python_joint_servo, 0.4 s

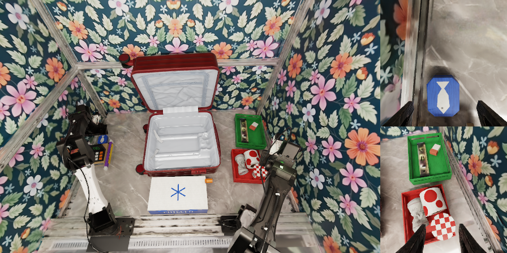R joints -35 51 53 -48 -11 -10, 236 -430 222, 66 -24 -71, -34 -94 1, 44. L joints 22 138 126 -58 5 15, 511 505 68, 31 7 -95, 12 -99 -4, 79. Camera -135 -72 897, 64 0 -77, -2 -100 -2
right.servo_j([-0.605, 0.883, 0.927, -0.829, -0.201, -0.183])
right.gripper.move(0.044)
left.servo_j([0.390, 2.402, 2.191, -1.011, 0.081, 0.268])
left.gripper.move(0.079)

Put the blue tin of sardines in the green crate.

left.servo_j([0.391, 2.399, 2.178, -0.985, 0.095, 0.253])
left.gripper.move(0.080)
